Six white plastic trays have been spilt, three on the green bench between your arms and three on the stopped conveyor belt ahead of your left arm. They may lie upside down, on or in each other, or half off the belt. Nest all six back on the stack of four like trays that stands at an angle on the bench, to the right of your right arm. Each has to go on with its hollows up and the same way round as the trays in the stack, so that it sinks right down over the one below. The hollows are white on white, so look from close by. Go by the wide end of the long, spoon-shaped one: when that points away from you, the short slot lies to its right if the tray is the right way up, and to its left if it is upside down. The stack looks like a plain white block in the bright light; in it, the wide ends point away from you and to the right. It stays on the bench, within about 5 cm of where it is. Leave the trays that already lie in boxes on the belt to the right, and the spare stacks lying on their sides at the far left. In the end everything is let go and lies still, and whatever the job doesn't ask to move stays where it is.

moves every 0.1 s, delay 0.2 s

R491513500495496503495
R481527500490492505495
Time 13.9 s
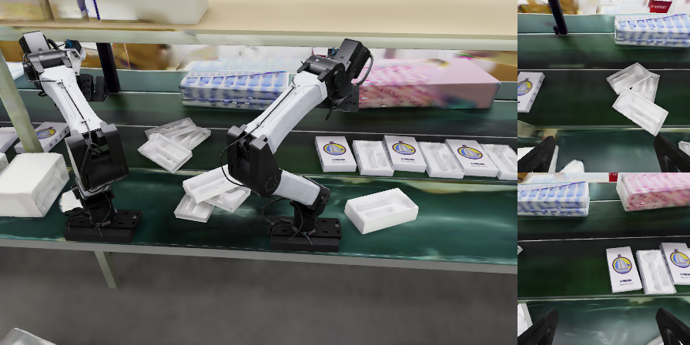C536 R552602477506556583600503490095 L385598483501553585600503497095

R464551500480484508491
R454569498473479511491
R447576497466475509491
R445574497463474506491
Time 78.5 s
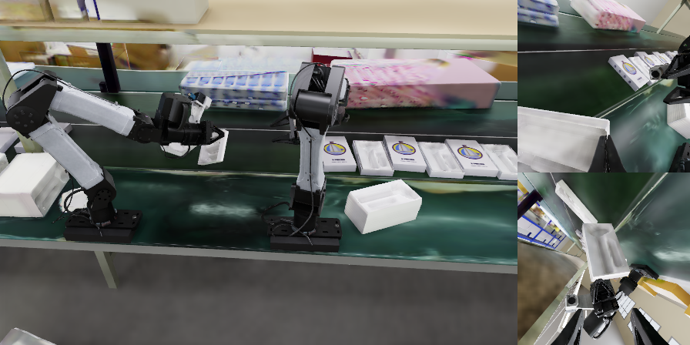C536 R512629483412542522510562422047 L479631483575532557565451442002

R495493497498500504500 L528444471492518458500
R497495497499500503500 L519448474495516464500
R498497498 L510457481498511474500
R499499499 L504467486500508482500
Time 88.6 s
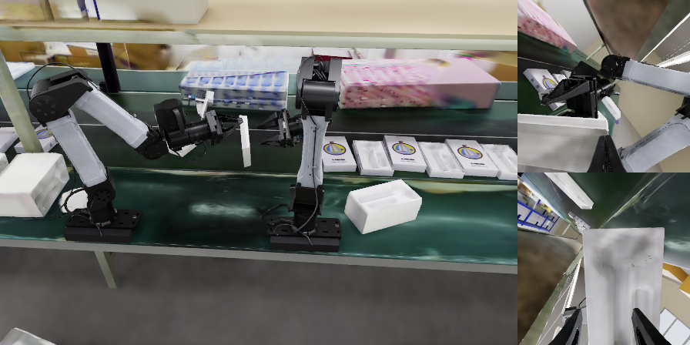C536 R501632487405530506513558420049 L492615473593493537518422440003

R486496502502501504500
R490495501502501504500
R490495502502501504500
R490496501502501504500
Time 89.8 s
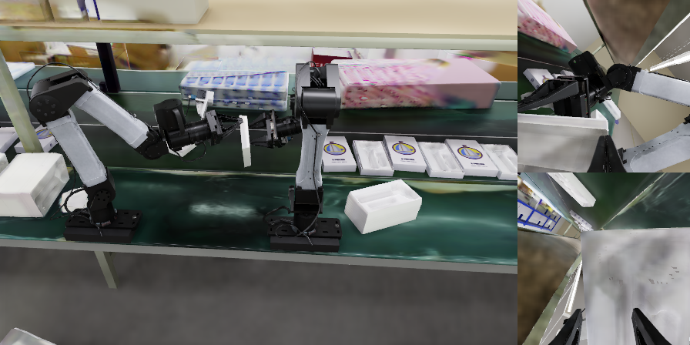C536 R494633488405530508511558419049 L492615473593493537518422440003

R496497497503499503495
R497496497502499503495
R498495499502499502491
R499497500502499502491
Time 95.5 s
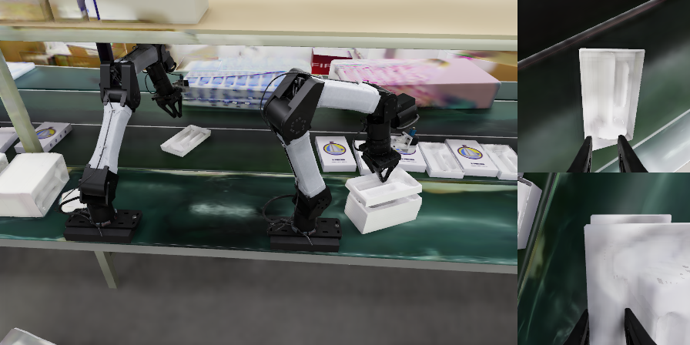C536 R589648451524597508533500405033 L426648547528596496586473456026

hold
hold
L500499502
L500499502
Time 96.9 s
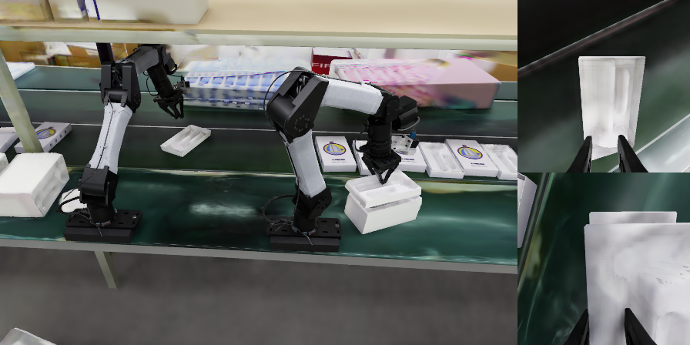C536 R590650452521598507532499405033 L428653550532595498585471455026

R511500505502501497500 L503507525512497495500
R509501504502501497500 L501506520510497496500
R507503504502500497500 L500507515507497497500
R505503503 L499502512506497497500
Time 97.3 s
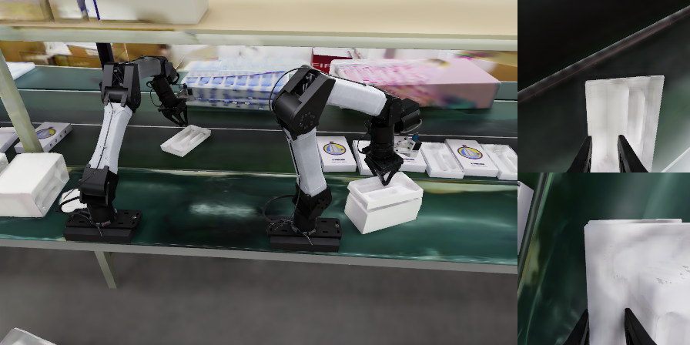C536 R592652453522597507531500405033 L429662555535594504584471454026

R503507502 L499500510506497498500
R501511500 L498502508504498498500
R499514500 L498503506503498498500
R500513500 L498501507504498498500
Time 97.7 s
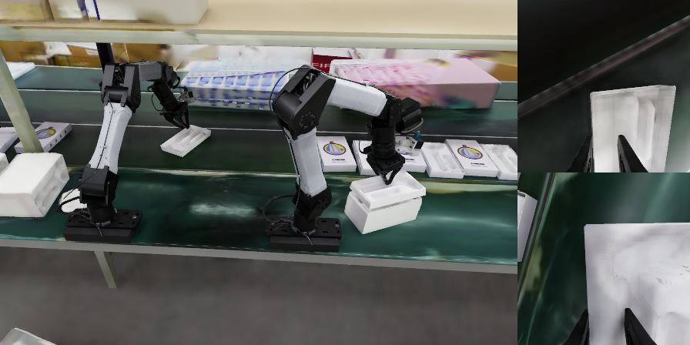C536 R594652453524597508531500405033 L430665556536593506584471454026

R500510501 L497503505503498499500
R501509501 L497504504502498499500
R501509501 L497503505503498499500
R500509501 L497504505503498499500
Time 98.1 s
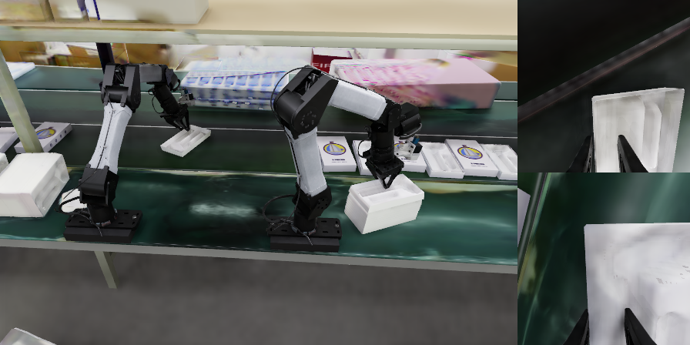C536 R594655453523597508531500405033 L430667556536593507584471454026

R500508500 L497503503502498499500
R500508500 L497499504502498499500
R499507500 L497497504502498499500
R499506500 L496497504502498499500
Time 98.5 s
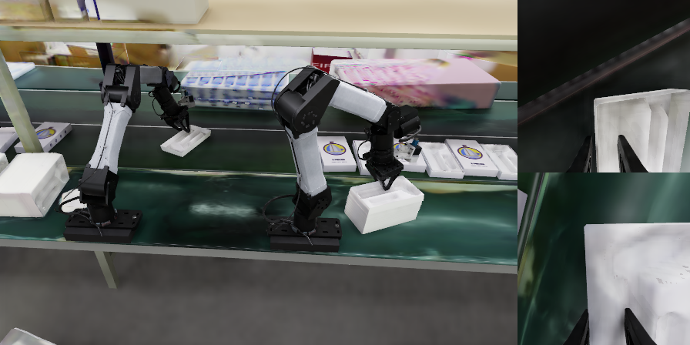C536 R594657453524597508531500405033 L430669556536593507584471454026

R499504500 L497497504502498499500
R499504500 L497497504502498499500
R499504500 L497497502
R499504500 L498497502
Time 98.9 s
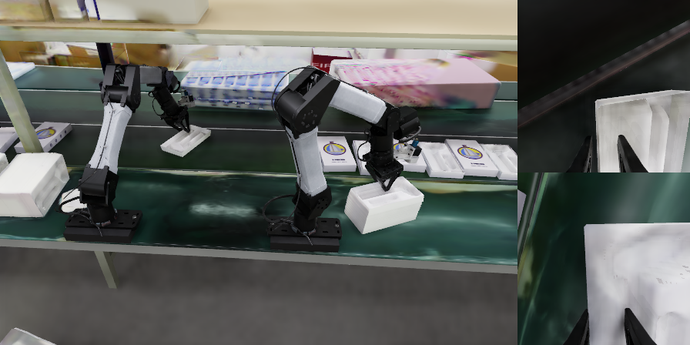C536 R594657453524597508531500405033 L430669557536593508584471454026

R499503500 L499495501
R499502500 L499495501
L499496501
L499496501
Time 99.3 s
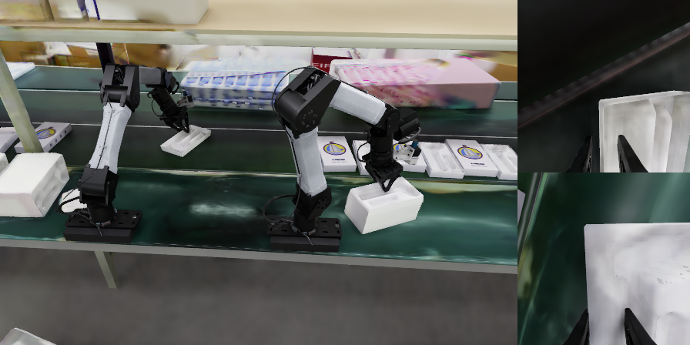C536 R594658453524597508531500405033 L429670557537592509584470455026

L499496501
R499500500499500500514 L499496501501500501495
R499500500499500500514 L500496501501500501495
R499500500499500500509 L500497501501500501491
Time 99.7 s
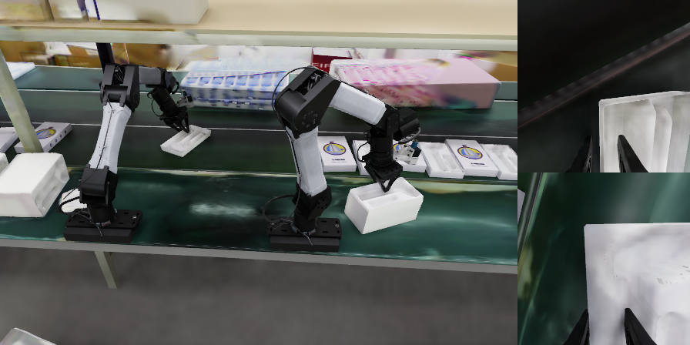C536 R594658453524597508531501405038 L429670557537592509584470455024

L500497501501500500491
L500498500500500500491
L500500500500500500494
L501500500500500500495
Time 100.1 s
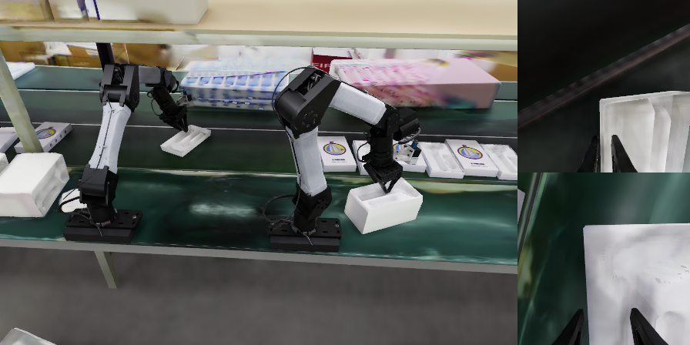C536 R594658453524597508531501405046 L429669557537592510584471455011

L500500500500500500495
L501488500
L501475499
L513466495501504498500
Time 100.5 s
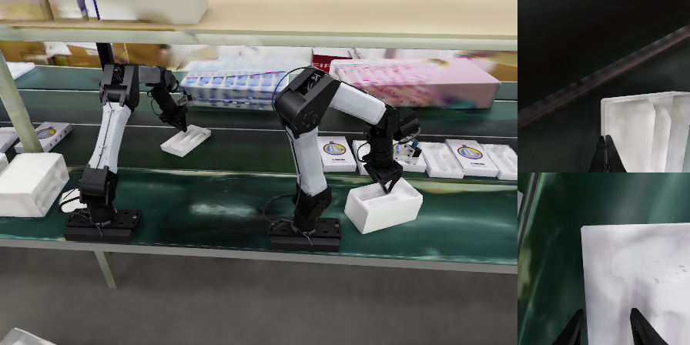C536 R594658453524597508530500405046 L429669557537592510584471455002

L525461490501509497500
L547468475501517493500
L569476463501525490500
R498486501501500501500 L582487453501530487500
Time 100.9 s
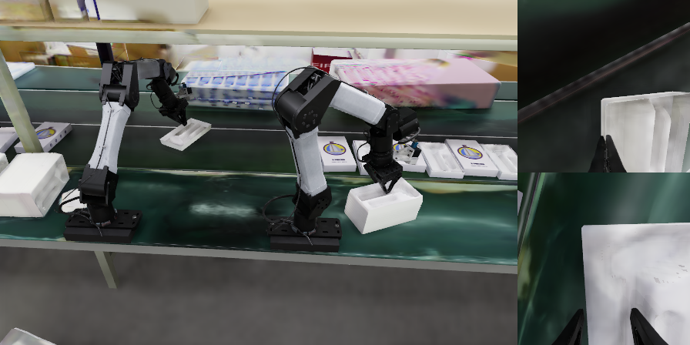C536 R594658453524597507530500405046 L433659557538592511582472451002

R497471502501499501500 L586494451501532486500
R476464519507492508500 L583499453502531485500
R456462536514485515500 L581499456504530483500
R430472546519479525500 L579496455507530482500
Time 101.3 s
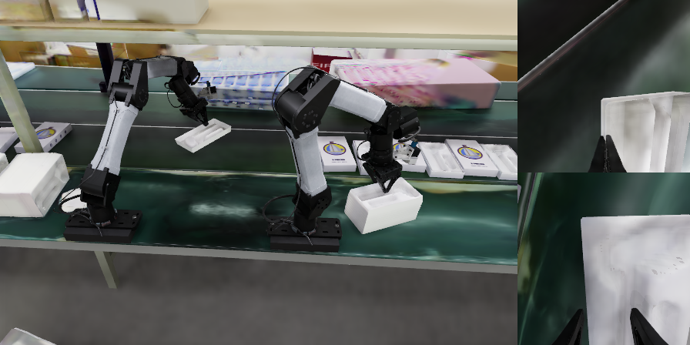C536 R592656453521597506531500405046 L456656545547588500564466431002

R415480549522477533500 L579492454509531481500
R409482550524476537500 L575480451514532479500
R407478552526476539500 L572471448519532476500
R407472552527475540500 L559459446524533473500
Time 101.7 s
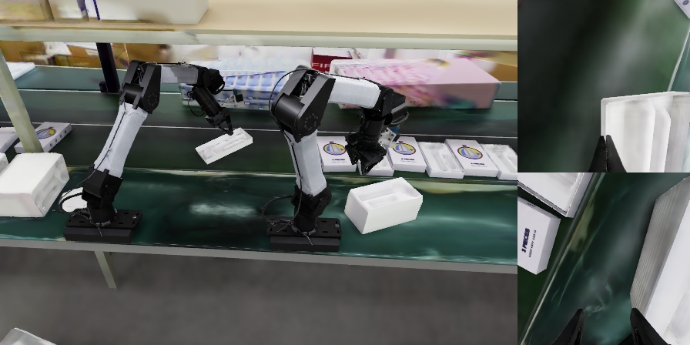C536 R571649468492597525548525416046 L483657529557581487532464412002

R407468550528475542500 L551450448528533469500
R408462546529476544500 L536445456532532466500
R409458542530477545500 L524446462534531464500
R415455536529478545500 L513451470535529463500
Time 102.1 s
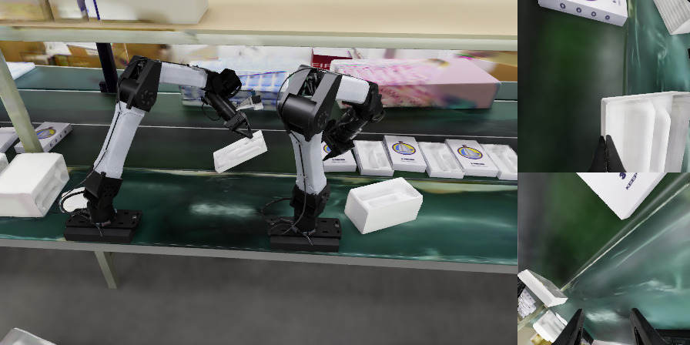C536 R543643482449579535552561439046 L498646511570570484495482402002

R423453533529479544500 L508455475536529462500
R443456527526484538500 L504460479537529462500
R458460521522489532500 L502463481539529462500
R478469513517495522500 L499467484541527462500
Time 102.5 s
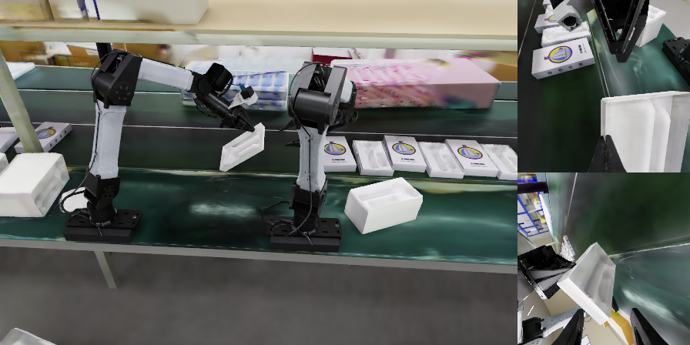C536 R517635491415544530533587464046 L499635502584551483470518406002

R489476508513498514500 L496469485542526462500
R496483505509500509500 L495471483544525463500
R498487503507500507500 L495472481545524463500
R498489503506500506500 L494475479545522465500
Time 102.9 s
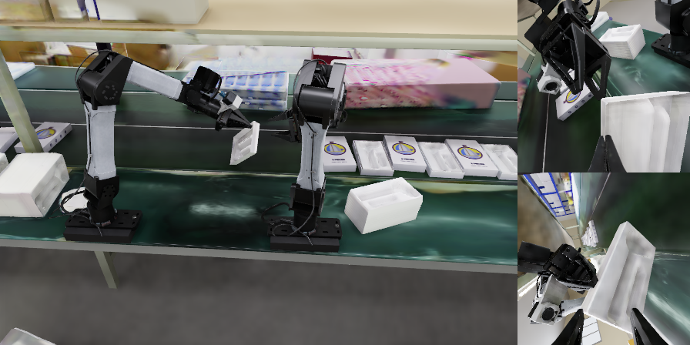C536 R512630493409530529522594473046 L498629498592533479463554424002

R498490502506500505500 L492477478544519467500
R499492502505500504500 L493481481537515473500
R499495501503500503500 L493483484531512477500
R499497500 L496487491521509484500
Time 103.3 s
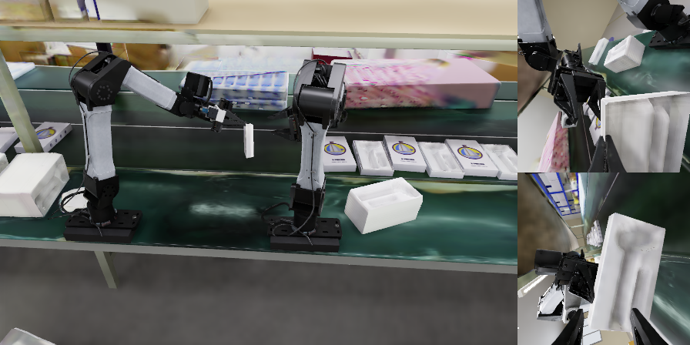C536 R512628494408525530518596477046 L496623491594514470474589462002

L498491494514506490500
L499495497508504494500
L499498498505503496500
L499499498503503497500
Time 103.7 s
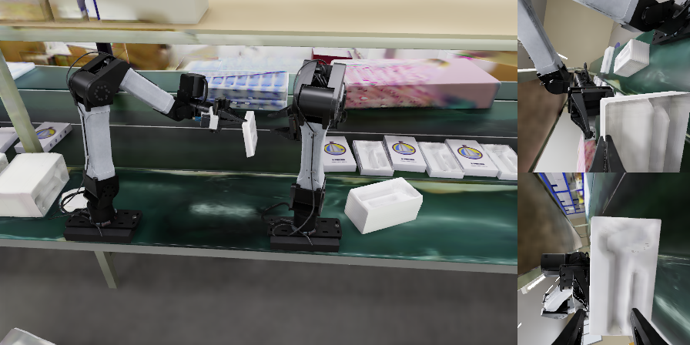C536 R511627494407522531516596478046 L495620489594509467483596478002

L499501498502503498500
L499502499
L499503500
L500504501
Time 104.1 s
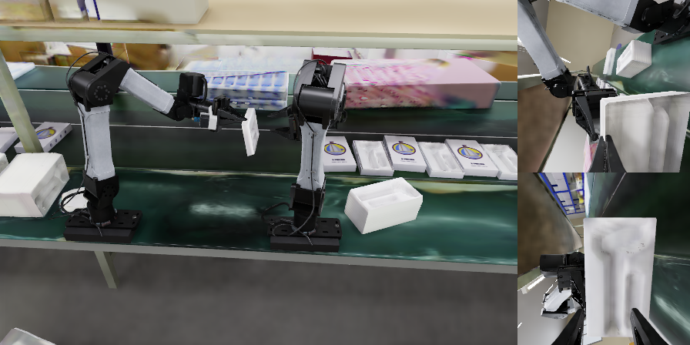C536 R511627494407522531516596478046 L495618488593507465486597482002

L501504501
L501504501
L501504501
L501504501
